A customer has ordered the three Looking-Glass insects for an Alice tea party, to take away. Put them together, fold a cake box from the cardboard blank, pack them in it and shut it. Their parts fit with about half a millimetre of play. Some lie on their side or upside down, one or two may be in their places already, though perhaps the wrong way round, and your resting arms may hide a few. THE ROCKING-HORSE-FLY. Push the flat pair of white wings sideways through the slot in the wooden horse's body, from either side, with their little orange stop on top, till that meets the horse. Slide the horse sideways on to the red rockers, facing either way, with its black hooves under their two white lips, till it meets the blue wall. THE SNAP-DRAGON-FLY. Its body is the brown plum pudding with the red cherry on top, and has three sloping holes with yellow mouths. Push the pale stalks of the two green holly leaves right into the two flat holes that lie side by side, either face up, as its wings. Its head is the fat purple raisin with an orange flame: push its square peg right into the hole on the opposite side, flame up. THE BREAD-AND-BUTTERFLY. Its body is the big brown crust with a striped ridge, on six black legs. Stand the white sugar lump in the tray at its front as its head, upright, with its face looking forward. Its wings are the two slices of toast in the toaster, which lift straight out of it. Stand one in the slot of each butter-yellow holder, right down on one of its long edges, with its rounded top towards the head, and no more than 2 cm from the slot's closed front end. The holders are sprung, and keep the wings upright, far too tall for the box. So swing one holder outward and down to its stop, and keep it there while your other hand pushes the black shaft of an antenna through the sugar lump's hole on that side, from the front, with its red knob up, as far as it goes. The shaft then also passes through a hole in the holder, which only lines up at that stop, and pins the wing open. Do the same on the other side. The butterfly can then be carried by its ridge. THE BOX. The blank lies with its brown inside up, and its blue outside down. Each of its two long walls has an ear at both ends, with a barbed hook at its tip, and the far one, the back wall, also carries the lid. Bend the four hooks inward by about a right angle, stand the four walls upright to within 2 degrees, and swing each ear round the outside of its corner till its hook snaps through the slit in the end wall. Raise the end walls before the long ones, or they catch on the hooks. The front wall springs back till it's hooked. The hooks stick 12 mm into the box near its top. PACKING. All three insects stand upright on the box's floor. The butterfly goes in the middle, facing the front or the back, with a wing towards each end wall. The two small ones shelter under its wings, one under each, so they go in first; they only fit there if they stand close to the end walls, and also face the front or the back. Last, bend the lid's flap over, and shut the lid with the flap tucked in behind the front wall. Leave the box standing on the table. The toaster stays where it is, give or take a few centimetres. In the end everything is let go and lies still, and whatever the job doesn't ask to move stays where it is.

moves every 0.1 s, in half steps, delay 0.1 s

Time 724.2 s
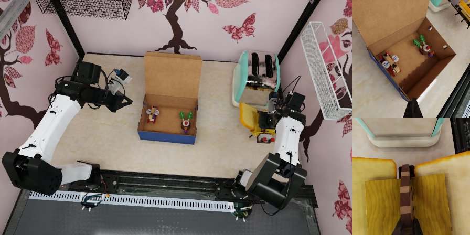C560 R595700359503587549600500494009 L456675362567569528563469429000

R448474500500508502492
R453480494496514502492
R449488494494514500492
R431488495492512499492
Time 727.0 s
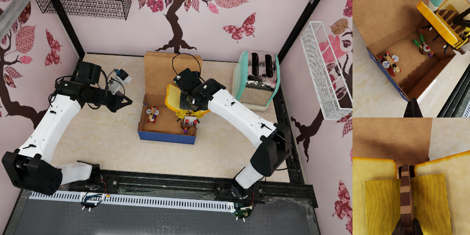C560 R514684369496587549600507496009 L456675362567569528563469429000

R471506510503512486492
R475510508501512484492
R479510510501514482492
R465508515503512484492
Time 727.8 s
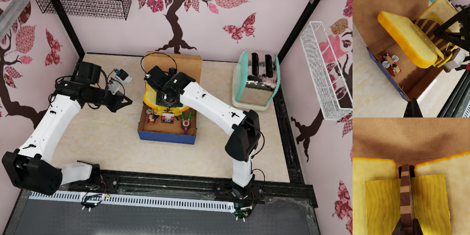C560 R492684372495587548600508495009 L456675362567569528563469429000

R507520508505510482492
R513516509505510482492
R519518509505508482492
R527522508505508482492
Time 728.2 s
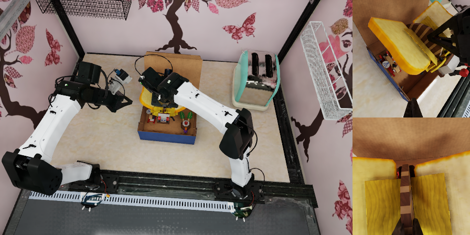C560 R489686372496588548600508494009 L456675362567569528563469429000

R529524508505508482492
R529528508505508482492
R529534508505508482492
R531536506505508482492
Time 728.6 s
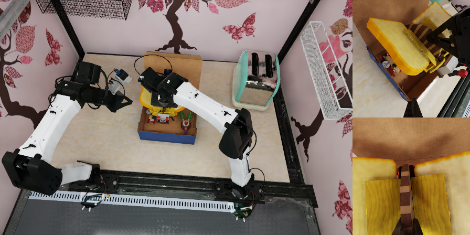C560 R488686372496588548599508494009 L456675362567569528563469429000

R531532506505508482492
R529522506505508482492
R529516508507508483492
R529516508507508483492
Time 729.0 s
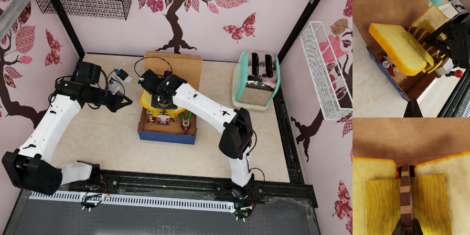C560 R489688372497588547600507493009 L456675362567569528563469429000

R529516508507508483492
R531516506507508481492
R531516506505508482492
R528514504505506484492
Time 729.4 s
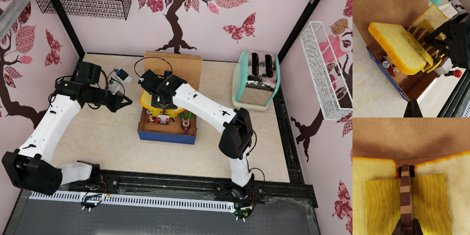C560 R489689373498588548600507493009 L456675362567569528563469429000

R526514504503506486492
R524514504503506486492
R524512504503504486492
R524512504503504486492
R524512504503504486492
R524512504503504486492
R524512504503504486492
R522512502503504486492
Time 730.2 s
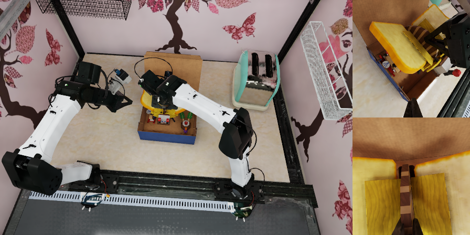C560 R490689373499587549600505492009 L456675362567569528563469429000

R518508501503504490492
R512506501501502492492
R508506499500502494492
R506504500
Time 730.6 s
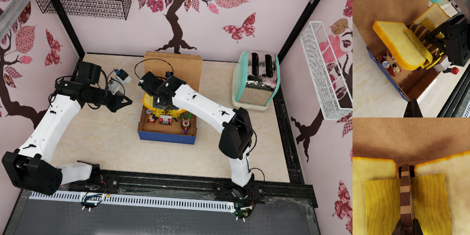C560 R491690373503587550600502491009 L456675362567569528563469429000

R506504500
R506504500
R506504500
R506502500
R506504500
R506504500
R506504500
R506504500
R506504500
R504504500
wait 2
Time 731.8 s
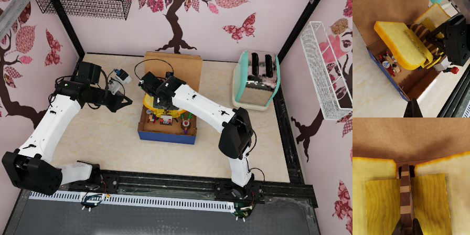C560 R492690373504587550600500491009 L456675362567569528563469429000

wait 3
R500516500
R498536500
R498550500
R496548500
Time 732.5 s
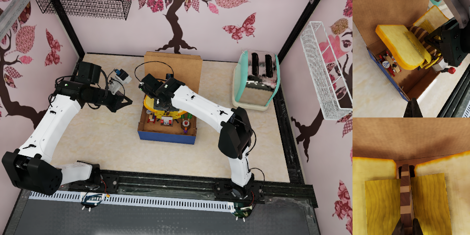C560 R493694373507587549599498490009 L456675362567569528563469429000

R490532505504500506492
R488514507505500508492
R488510505505500508492
R490512503504500506492
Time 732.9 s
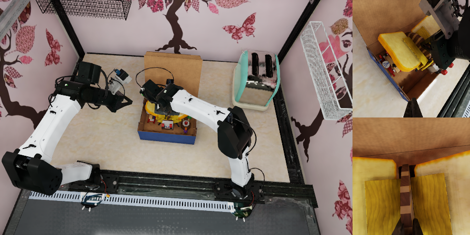C560 R493700373507587548599497490009 L456675362567569528563469429000

R494518500
R496518500
R494516500
R494516500
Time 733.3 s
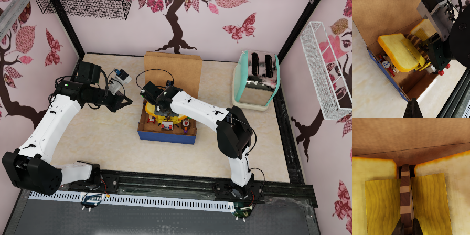C560 R493703373507587549599498490009 L456675362567569528563469429000

R494510500
R494504500
R494500500
R496500500
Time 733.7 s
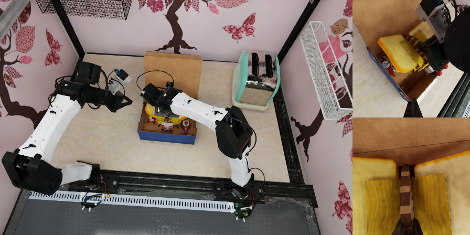C560 R493705373507587549599498490009 L456675362567569528563469429000

R496500500
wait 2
R496512500
R496522502
R496530504
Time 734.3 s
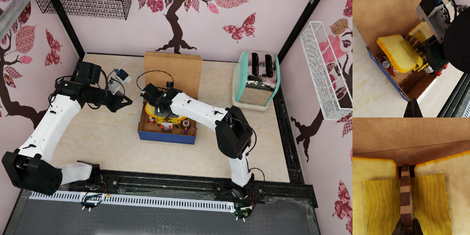C560 R493706373506587549599499490009 L456675362567569528563469429000

R494530504
R494532506
R494532504
R496524504
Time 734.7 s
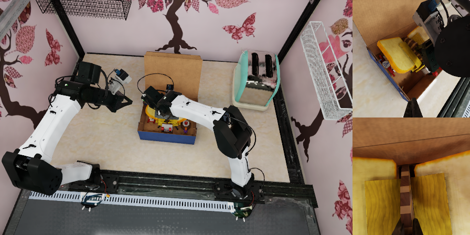C560 R493710373506587549599499490009 L456675362567569528563469429000

R496522504
R496520504
R496522504
R498524502
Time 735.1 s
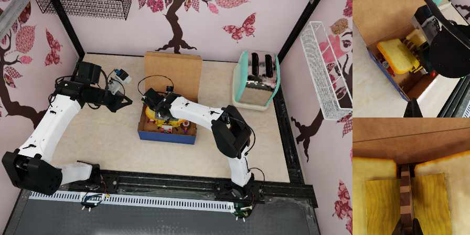C560 R492712373506587550599499490009 L456675362567569528563469429000

R498524502
R498524502
R498518502
R498514502
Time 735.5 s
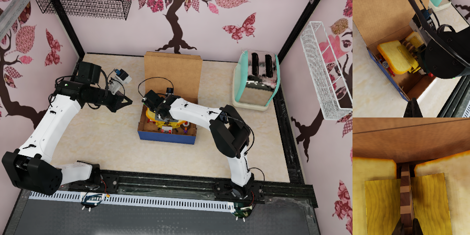C560 R492715373506587550599499490009 L456675362567569528563469429000

R498508502
R498506502
R500506502
R500506500
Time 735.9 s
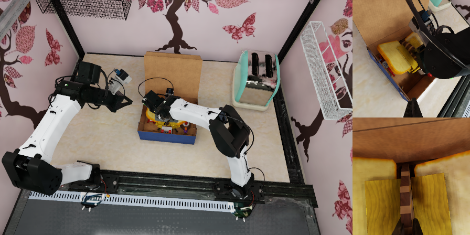C560 R492716373505587550599500490009 L456675362567569528563469429000

R500506500
R500508502
R500506502
R500508500
R500508500
R500506500
R500508500
R500510500
R500512502
R500512502
R500512500
R502510500
R502510500
R502510500
R502510500
R502510500
R502510500
R502510500
R502510500
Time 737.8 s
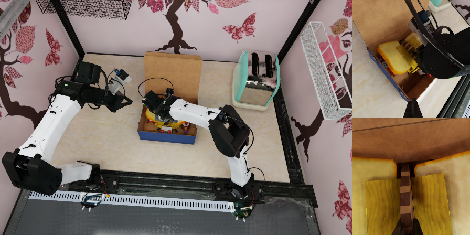C560 R492716374505586550599500490009 L456675362567569528563469429000

R502508500
R502508500
R502508500
R502508500500500498522
R502508500500500498522
R502508498498500498517
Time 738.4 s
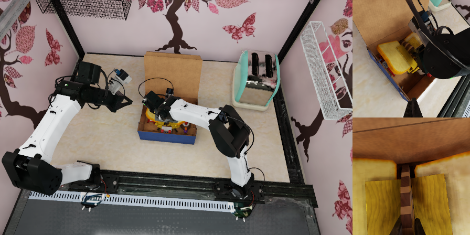C560 R492716374505586551599501489021 L456675362567569528563469429000

R502506494
R503508492494498496500
R505510490492498497500
R505510490492498497500
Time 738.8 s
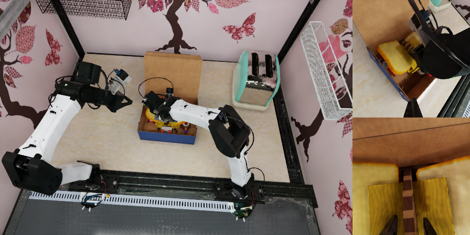C560 R492716375505585553599502489030 L456675362567569528563469429000

R505510490492498495500
R505510488492498495500
R505510488492498495500
R505510488492498495500
R505510488492498495500
R505510488492498495500
R505510488492498497500
R503506490492498497500
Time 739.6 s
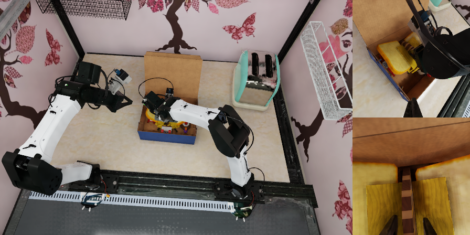C560 R492717375506585552599500489030 L456675362567569528563469429000

R500502494
R498502494
R494498496
R494496498
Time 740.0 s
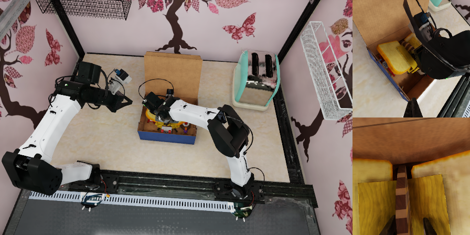C560 R493718374507586551599498489030 L456675362567569528563469429000

R494498498
R494498496
R494496496
R494496498
R494498496
R494496496
R494488500498498502500
R494478502500500502500
R494462500
R494448498
R495432490
R499420484
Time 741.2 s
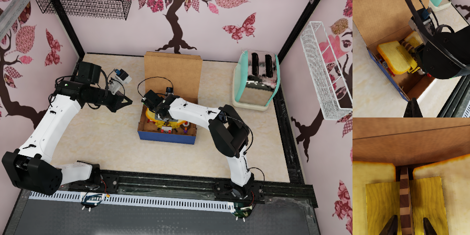C560 R492714374508586551599498489030 L456675362567569528563469429000

R498410478498498504500
R500400476
R502416480500500506500
R505438484500502506500
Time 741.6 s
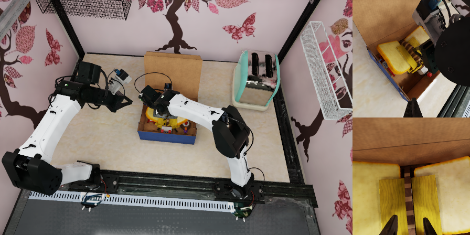C560 R491706373508586550599497490030 L456675362567569528563469429000

R507462485
R503470490
R500470494501500508500
R498468496503500508500
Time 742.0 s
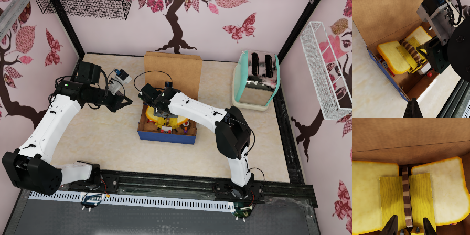C560 R493703372509587549599495490030 L456675362567569528563469429000

R496468496503500510500
R496468496503500510500
R496468496503500510500
R496468496503500508500
R496468496503500508500
R496470496503500508500
R496472496503500508500
R496472496503500508500
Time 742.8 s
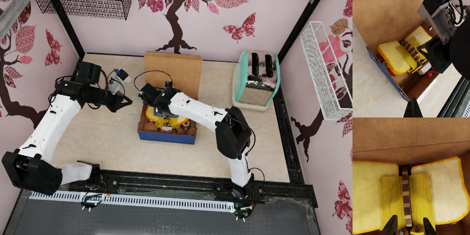C560 R493703371509587549599496490030 L456675362567569528563469429000

R496472496503500508500
R496474496501500508500
R496474496501500508500
R494478496501500508500
R496482496500500506500
R496486496
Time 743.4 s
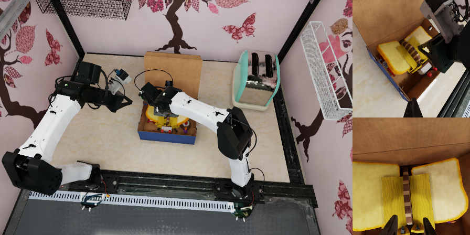C560 R493701371508586550599497490030 L456675362567569528563469429000

R496486496
R496486496
R496486496
R496486496
R496486498
R496490498
R496494498
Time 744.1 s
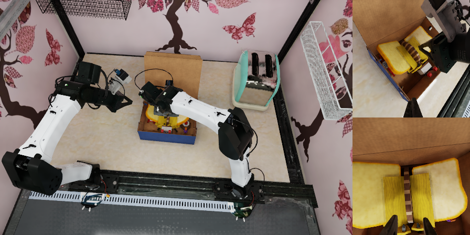C560 R492700371506586550599498490030 L456675362567569528563469429000

hold
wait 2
R503476510506486498500 L504452494506504504500
R508452521512472495500 L509406489511508509500
R512442529516464493500 L511382487517512511500
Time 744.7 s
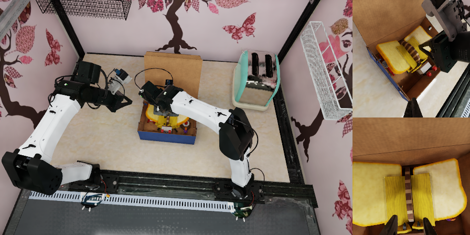C560 R492698371505586551600498493030 L456672362566569529563469428000

R513444533517464493500 L510390479517514515500
R515460535515466491500 L504422472509514517500
R510486527509474489500 L500458476503510518500
R512488529511468487500 L504456474510514521500
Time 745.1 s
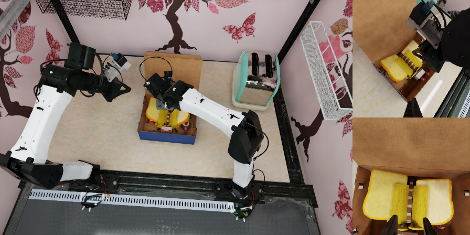C560 R493687374497581558600498508030 L459653361566568533559480422000

R513478535513460485500 L510446467518518527500
R517464541519454487500 L515436465528524530500
R516452547521450486500 L513444465533524534500
R511452545523448486500 L507470465533524536500
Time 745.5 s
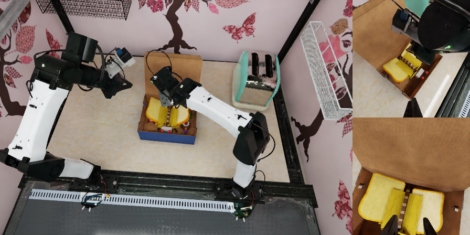C560 R496682378491578561596492525030 L462642357563570533551495414000

R507456546523446486500 L506484471533522538500
R505460544523444486500 L506496475535522537500
R505462542523444486500 L508498479539522535500
R503460542523444486500 L509506481541522533500
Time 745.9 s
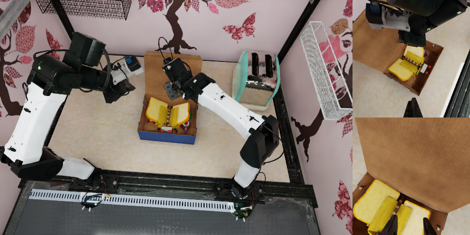C560 R499673384479573565587484546030 L466639351557574536537516408000

R501460542523442486500 L507508483543522533500
R501458542525442486500 L507514483544522531500
R499448542527442488500 L509516487548522526500
R497440542529442492500 L511528491548522526500
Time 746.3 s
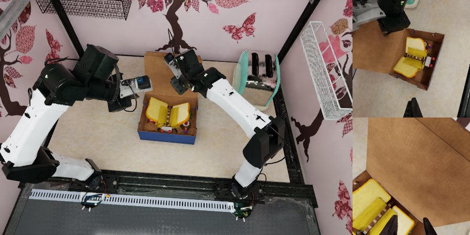C560 R502669389469570564573474564030 L469643345550577539518535408000

R495440542529440492500 L514530495550522524500
R495448542527440492500 L520538496550522522500
R495458542525440490500 L522546496552522520500
R493480539521444486500 L522554498549520516500
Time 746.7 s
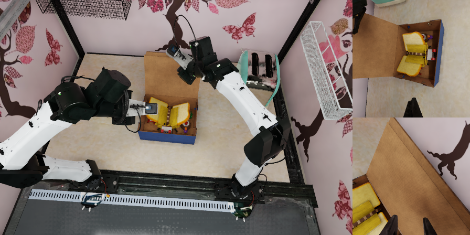C560 R504657395455562564554462575030 L471653340545577545496552415000

R495500535515448485500 L522552502547516512500
R494510527511454487500 L521538508541512507500
R494510527509456489500 L523538508537510505500
R496510524509458489500 L523544506534510503500
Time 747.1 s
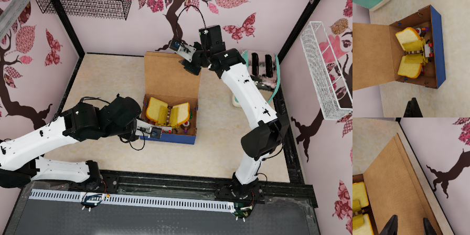C560 R505651399445559559535452580030 L473667337542574552478564426000

R498508526509460489500 L522554502532510504500
R498518520505468492500 L517532507526506498500
R496524520504472494500 L517528509524504496500
R494530523502472494500 L519534509522504494500
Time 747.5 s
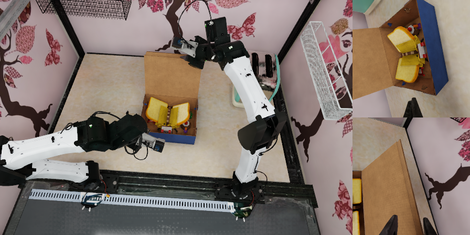C560 R506648402438557554521446581030 L475679336541572556468569434000

R494528529504472494500 L518556503522506496500
R496530526502478496500 L516538503518504497500
R494536521498484496500 L517534507517504493500
R489536517496488498500 L521534508517504491500
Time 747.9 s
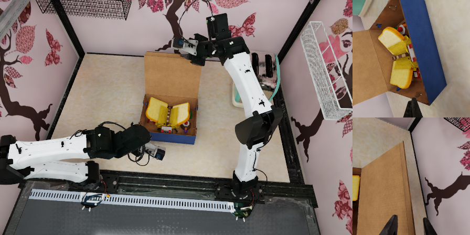C560 R505648404435557550511443581030 L475690335541571558463571440000

R486534521498492500500 L517558509518504495500
R489534519496494500500 L517536507516502495500
R486536523496494500500 L521526514513500491500
R484540527496494500500 L522524520511500489500
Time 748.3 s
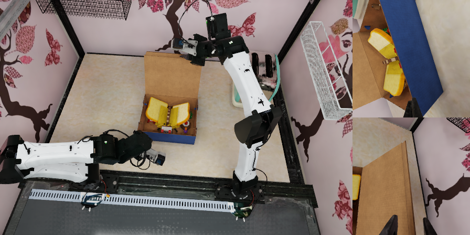C560 R505649404434558549510443581030 L476701335541569560460572444000

R484540527496494500500 L516542525509500491500
R486534523 L512550529510498493500
R487524519 L516548531507500491500
R487520517 L522544530507500487500
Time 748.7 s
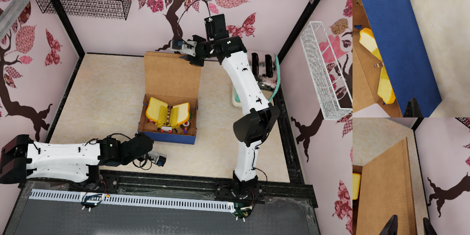C560 R504651405435559548509444582030 L476710337540568561459573445000

R487520517 L522538530505502488500
R487522517 L524530526505502486500
R487522517 L524520524507502485500
R487522517 L523506516507502487500
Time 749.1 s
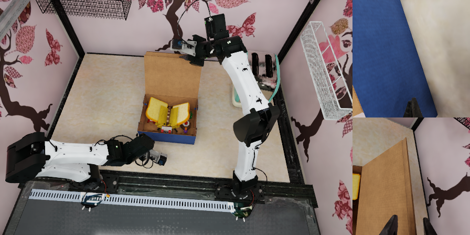C560 R504651405435559548509444582030 L476720341540568561459573445000

R487524517 L519502515505502488500
R489522515 L517502515505500490500
R493514511 L511508513503500492500
R496504506 L509512511504500494500
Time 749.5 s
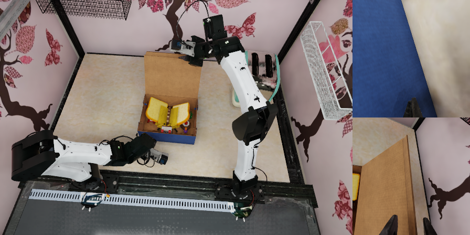C560 R503653407434559546508444583030 L478722343542566562461575446000

R496504506 L507508512504500494500
R496506506 L507508512504500494500
R496506506 L507508512504500494500
R496506506 L507504510504500494500
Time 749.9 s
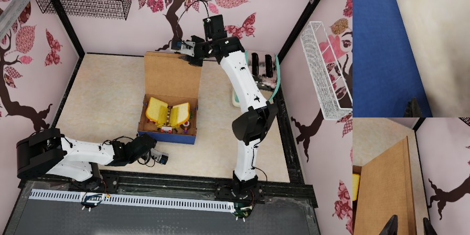C560 R503653407434559546508444583030 L478725344543566562461575446000

R496506506 L506498506504500496500
R496506506 L506492506504498496500
R498506504 L506492506504498496500
R498506504 L504494504
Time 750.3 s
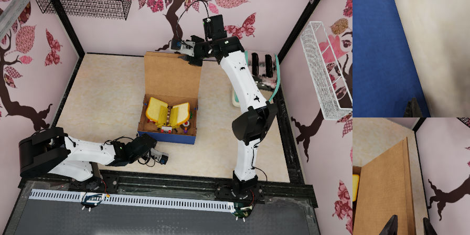C560 R503653407433559546508444582030 L478726344543566562461575446000

R500504502 L506494504
R502506502 L506494504
R502506502 L504494504
R502506502 L504494504
R502506502 L506494504
R502506502 L504494504
R502506502 L504494504
R502506502 L504494504
R502506500 L504494504
R502504500 L504494504
R502504500 L504494502
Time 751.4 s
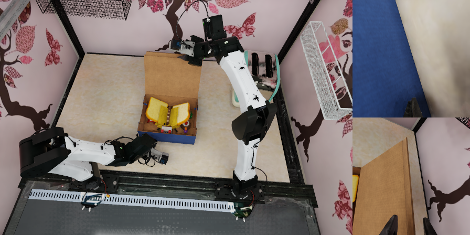C560 R503653407433558546508444582030 L478726344543566562462576447000

R502504500 L502496502
R502504500
R502504500
R502504500
R494512506 L502500504
R487518513496502500500 L505500508
R481524519 L503498508
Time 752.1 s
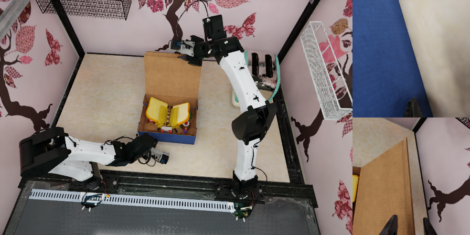C560 R502654408433558546508444582030 L479726345544565562463576447000

R479524518 L504496506
R479512514498502502500 L504492506
R485496509 L504492506
R487492509 L504492506
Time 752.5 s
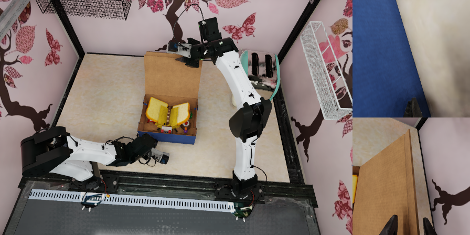C560 R500659410433560544507446584030 L479726345544565562462576447000

R487494511 L504492506
R485498511500502502500 L504492506
R483502511 L504492506
R487500509 L504492506
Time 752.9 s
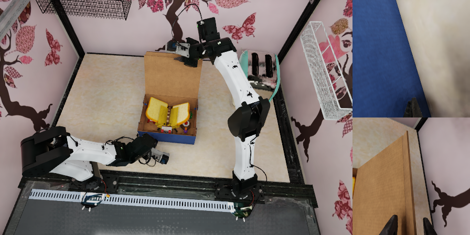C560 R499660411432559544507446584030 L479726345544565562462576447000

R492498505 L504492506
R494492502 L504492506
R496488500 L504494506
R496490500 L504494506
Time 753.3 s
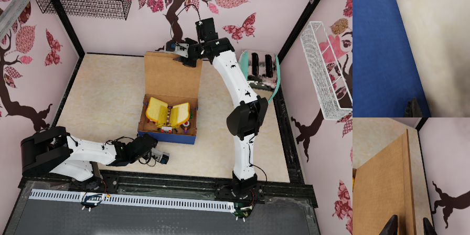C560 R498661412432560543507447584030 L479726345544565562462576447000

R496490500 L502494506
R496490500 L500494504
R496490500 L500496504
R496490500 L500496504
R496490502 L500496504
R498490502 L500496504
